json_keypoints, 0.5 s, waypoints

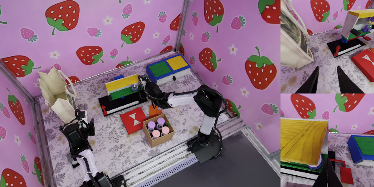R 438 -101 154, 92 10 -37, 10 -99 -2, 0. L 345 268 163, 82 -39 -42, -43 -90 0, 45. Camera -185 196 1096, 50 -24 -83, -43 -90 -1
{"right": {"points": [327.1, -112.4, 197.9, 437.0, -90.6, 153.9, 439.0, -110.5, 153.5]}, "left": {"points": [247.1, 314.7, 213.4, 331.1, 238.4, 162.9, 359.1, 296.8, 162.6]}}

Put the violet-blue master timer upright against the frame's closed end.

{"right": {"points": [339.3, -111.8, 200.6, 450.1, -88.7, 159.6, 452.3, -108.6, 159.1]}, "left": {"points": [247.2, 314.4, 213.4, 330.9, 237.6, 162.6, 359.4, 297.0, 162.6]}}
